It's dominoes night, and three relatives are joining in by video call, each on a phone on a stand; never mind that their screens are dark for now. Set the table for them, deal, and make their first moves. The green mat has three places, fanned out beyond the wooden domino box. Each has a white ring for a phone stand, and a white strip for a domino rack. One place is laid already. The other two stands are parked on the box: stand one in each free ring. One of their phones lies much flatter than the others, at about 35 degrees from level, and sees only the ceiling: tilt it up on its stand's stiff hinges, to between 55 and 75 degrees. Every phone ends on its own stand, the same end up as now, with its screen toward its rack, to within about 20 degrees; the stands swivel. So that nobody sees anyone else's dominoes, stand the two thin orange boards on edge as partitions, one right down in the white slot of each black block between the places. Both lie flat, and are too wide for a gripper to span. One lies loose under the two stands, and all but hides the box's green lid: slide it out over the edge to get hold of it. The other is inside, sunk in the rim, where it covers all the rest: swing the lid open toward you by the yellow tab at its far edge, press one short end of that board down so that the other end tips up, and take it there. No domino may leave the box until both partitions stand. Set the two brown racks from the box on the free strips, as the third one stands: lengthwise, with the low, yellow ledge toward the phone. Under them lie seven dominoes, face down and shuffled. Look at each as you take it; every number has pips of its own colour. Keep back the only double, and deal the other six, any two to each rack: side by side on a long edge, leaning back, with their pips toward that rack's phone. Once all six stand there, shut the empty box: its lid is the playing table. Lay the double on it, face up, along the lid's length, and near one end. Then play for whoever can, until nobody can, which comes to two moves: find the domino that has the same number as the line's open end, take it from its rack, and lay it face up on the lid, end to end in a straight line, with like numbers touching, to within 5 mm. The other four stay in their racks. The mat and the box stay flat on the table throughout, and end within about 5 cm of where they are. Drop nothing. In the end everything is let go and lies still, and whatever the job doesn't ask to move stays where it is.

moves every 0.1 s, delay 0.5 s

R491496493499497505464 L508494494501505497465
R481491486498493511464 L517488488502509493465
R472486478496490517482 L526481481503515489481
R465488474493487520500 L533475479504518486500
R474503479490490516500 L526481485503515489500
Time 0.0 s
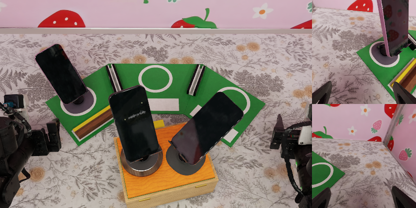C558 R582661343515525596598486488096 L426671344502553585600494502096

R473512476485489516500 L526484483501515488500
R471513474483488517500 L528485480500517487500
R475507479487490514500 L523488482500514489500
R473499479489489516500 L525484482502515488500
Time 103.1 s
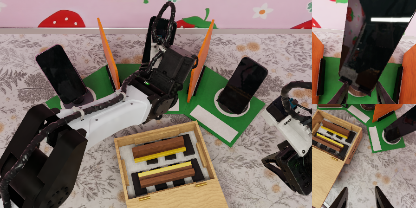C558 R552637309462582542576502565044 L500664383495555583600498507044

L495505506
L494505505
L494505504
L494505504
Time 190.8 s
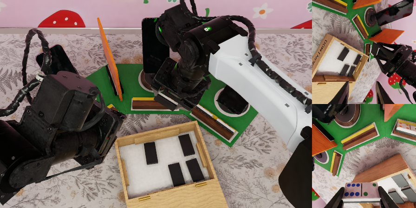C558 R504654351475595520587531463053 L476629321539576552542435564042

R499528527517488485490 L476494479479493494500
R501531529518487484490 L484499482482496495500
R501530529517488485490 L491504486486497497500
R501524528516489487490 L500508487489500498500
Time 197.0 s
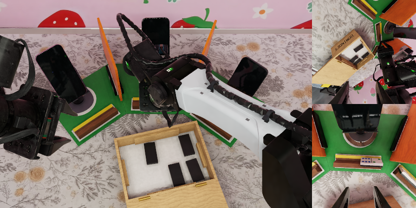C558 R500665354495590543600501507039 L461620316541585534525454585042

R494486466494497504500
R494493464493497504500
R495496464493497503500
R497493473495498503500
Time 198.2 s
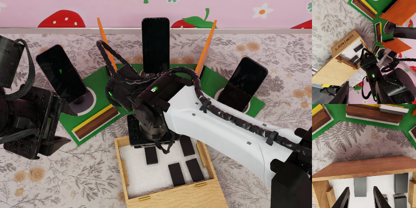C558 R495668330494597522599503516039 L461620316541585534525454585042

R496488495502500504500
R497487496502500504500
R498486497502500504500
R499486497502500504500
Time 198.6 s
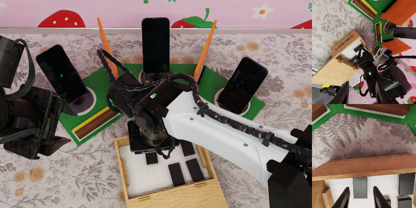C558 R495670329493598521599504516039 L461620316541585534525454585042

R499486497502500503500
R500486497502500503500
R499487497502500503500
R499491498
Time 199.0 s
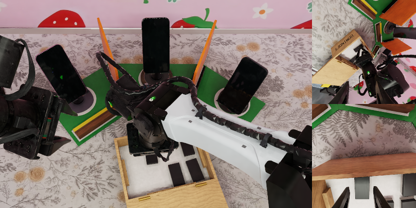C558 R494670328492598521599505516039 L461620316541585534525454585042

R499497498
R500502499
R500503499
hold
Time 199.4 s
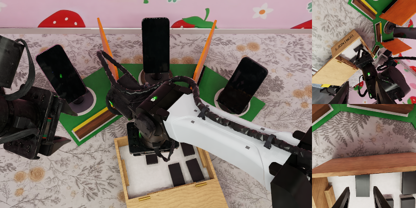C558 R494667328489597522598507516039 L461620316541585534525454585042

hold
hold
R500509500499500498500
R500516499498500497500
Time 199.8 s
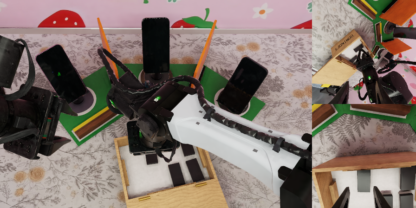C558 R494667327489597522598508517039 L461620316541585534525454585042

R501521499497500496500
R501523499496500495500
R503526498496500495500
R503525498496500495500
R503522498496500495500
R503522498496500495500
R503523498496500495500
R503521498496500495500
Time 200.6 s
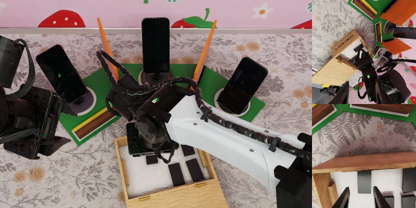C558 R494669327490597521598506517039 L461620316541585534525454585042

R503518498497500496500
R502515499497500497500
R502513499498500497500
R502513499498500497500
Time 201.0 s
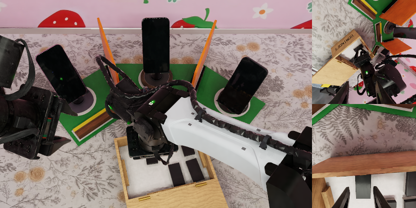C558 R494672327492598519599505517039 L461620316541585534525454585042

R502513499498500497500
R502513499498500497500
R502511499498500497500
R501507500
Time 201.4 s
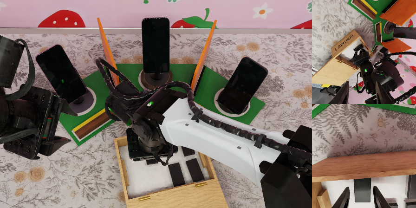C558 R494674326493598519599504517039 L461620316541585534525454585042

hold
hold
hold
hold
R500498501
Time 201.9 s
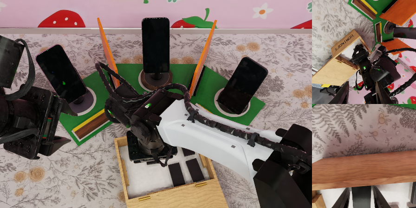C558 R495677326495599517599502516039 L461620316541585534525454585042

hold
R500499501500500500481
R500498500500500500481
R500499500500500500490
R501500500500500500493
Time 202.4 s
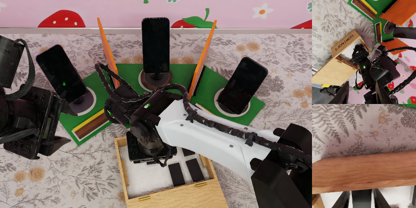C558 R495677326495598517599502516039 L461620316541585534525454585042

R501500499500500500494
R501500499500500500494
R501488499500500500504
R502476499
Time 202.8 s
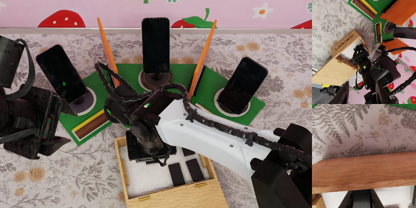C558 R494677327495598517599502516026 L461620316541585534525454585042

R501461500
R500451500
R502460499
R499460495503502507490
R495458491505503513490
R494460492506503514504
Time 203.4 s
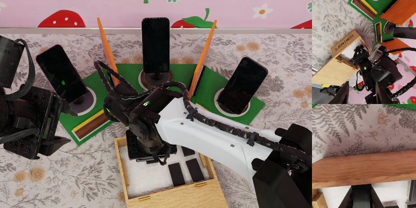C558 R494673327496599516599502516026 L461620316541585534525454585042

R486455493508503520500
R480457495509503524500
R477458495510504527490
R474455496511504529490
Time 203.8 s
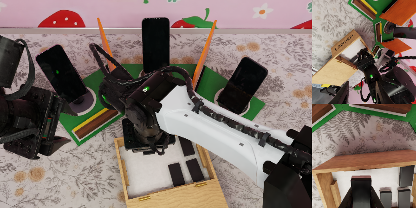C558 R494662326492598519599505515026 L461620316541585534525454585042

R471450498513505531504 L508500503497500495534
R469447499513505532500 L515501506493500489534
R468445499513505533500 L521500509489500484518
R469445499513504532490 L524499509488500481500
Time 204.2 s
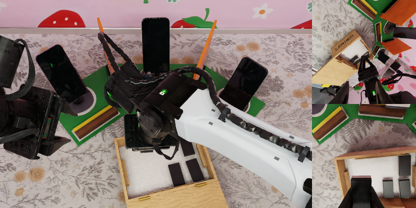C558 R491653323476593526597521513026 L461620316541585534525454585042

R476454501510503526490 L520496505491500484500
R479456501509503524504 L520496503493501485500
R481459501509502521500 L519496502494501486500
R483462499508502520500 L519498503494501487500
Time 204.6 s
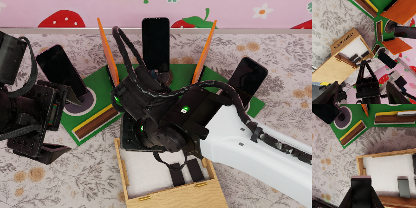C558 R485644322459584536591540511026 L463622318546584529522458588076

R486463499508501518490 L516500503494500489500
R491468501507501514490 L514503501496500492500
R495473502506501511504 L512505500497501495500
R496477502505501509500 L511508499497501497500
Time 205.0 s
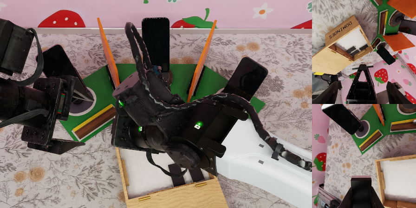C558 R479635321445571543582556512026 L468622320557579522515463592076

R497479501505500508500 L510510498497501498500
R498480501505500507490 L510512498497501498500
R498481500505500507490 L511513497497501498500
R498482501504500506504 L509511497497501499500
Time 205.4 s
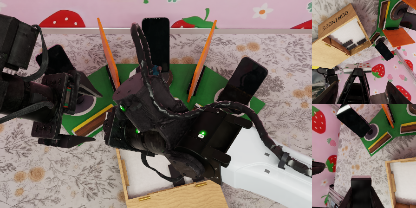C558 R476632321440566546578562512026 L471622322562576522512464592076

R498487501503500504500 L507508497497501499500
R499494501501500502490 L505507497497501499500
L504506496
R500501501500500500504 L504506496
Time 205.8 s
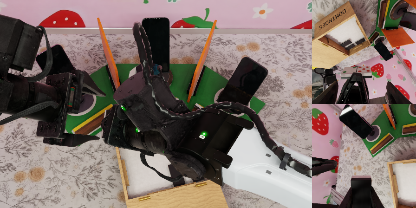C558 R476630321438563547576564513026 L472624323562575522511464593076

L504506495497502499500
R501502500500500499490 L504506496
R501502500 L503504496
R501502500500500499504 L502501497
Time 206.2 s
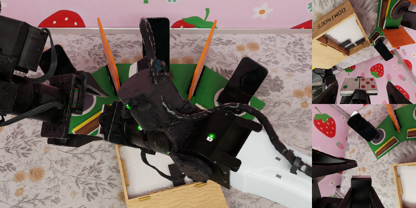C558 R475626321436559548573567515026 L473624323563575522511464593076

R501502500 L501499498
R501502500499500499490
R501502500
R501502500500500499504
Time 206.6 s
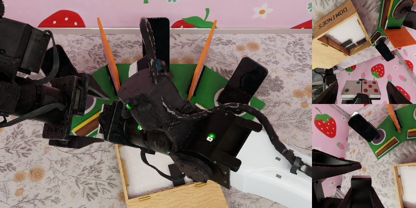C558 R475626321436559548573567515026 L474626322563575519512466593076

R501502500
R501502500500500499490
R501502500
R501502500500500499504
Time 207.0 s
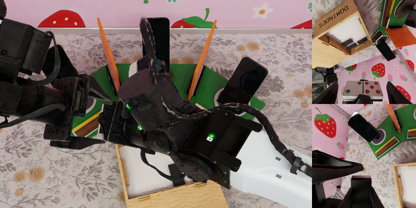C558 R475626321436559548573567515026 L474626322564575519512467593076

hold
R500502500500500499490
L499500500501500501469
R500501500500500500504 L500500500501500501469
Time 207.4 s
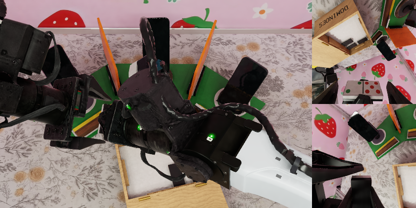C558 R475626321436559548573567515026 L474626322564575519512467593076

L500500500500500501484
R500500500500500500490 L500500500500500500493
L500500499500500500493
R500500500500500500504 L499500500500500500493
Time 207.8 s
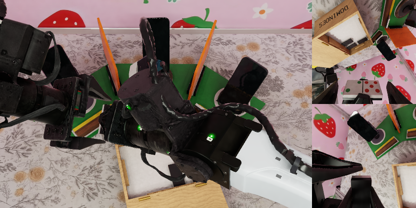C558 R476626321436560548573566515026 L474626322564575519512467593058

R500500500500500500516
R500500500500500500516
R507494495500500500510
R513488490
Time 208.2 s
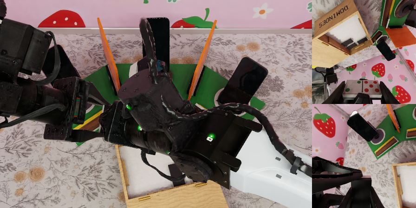C558 R476626321436560548573566515026 L474626322564575519512466593053

R520490487499499497500 L498508508503502506490
R524493486499499495500 L495517516505503512490
R527511489497497489500 L493525524506505518490
R530530492495496484500 L492528529508506521490
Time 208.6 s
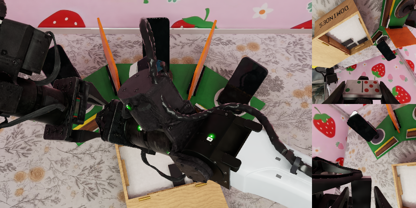C558 R476626321436560548573566515041 L474626322564575518512467594053

R524533493494496484500 L492520525508505518490
R525537494493495483500 L490519523509505518490
R524537494493494482500 L489519525510506519490
R520534495494494484500 L491516523509505517490
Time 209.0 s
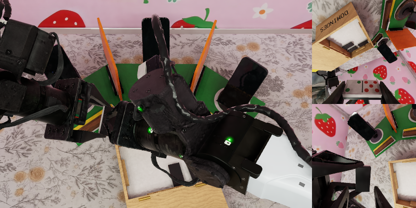C558 R481623317437561548575564516041 L474630324558579518518467593053

R521539494492494482500 L490519524509505518490
R522545493491493479500 L490520526510506520490
R518539494492494483500 L492513524510505516490
R522541494492494482500 L492515526510505517490
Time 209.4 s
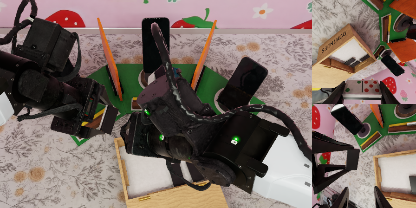C558 R489632317447573544584552516041 L472638330544588519530466589053

R525541494492494480500 L490516528511505519490
R522536495493496483500 L492513525510504516490
R523541496493496482500 L492514526510504517490
R526543495493496482500 L491513527510504518490
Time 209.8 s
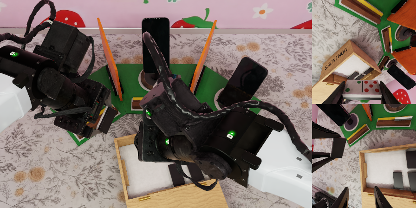C558 R495642316458583536591537519041 L470646334529593520543468585053

R526543496493496482500 L492513527510504517490
R523545497494497484500 L491517530511505520490
R519544497495497486500 L490518534512506522490
R514532498496498490500 L490521538512507525490
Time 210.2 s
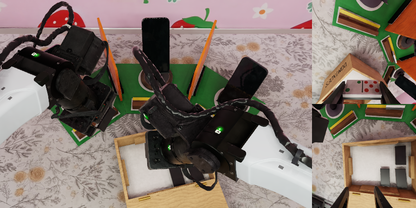C558 R500651315470590531594524522041 L468651339516596525552471580053

R508519500498499494500 L490523542512507527490
R503509502 L490521542512506525490
R503506502 L490516539512505522490
R503507501 L491511534511504519490
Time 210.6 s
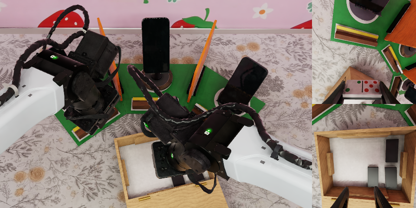C558 R506662313481595526596513524041 L467657343503596529561475575053

R504507500498501498500 L493505529510503515490
R504507500498501498500 L495504525509502512490
R503506499 L496504520507501510490
R502504499 L496505518506501509490
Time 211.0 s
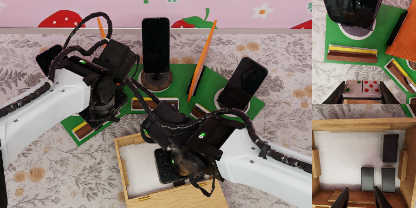C558 R507665314484595525596510526041 L465668353483592536572487568053

R501502499 L497505516506500508490
L497505515506500507490
L497505514505500507490
L497506514505500507490
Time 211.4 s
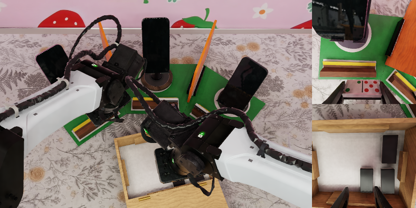C558 R508666314485596524596509525041 L464671357476588540575491565053

L497505512504500506490
L498502511504500505490
L498499510504500504490
L498498509504499503490
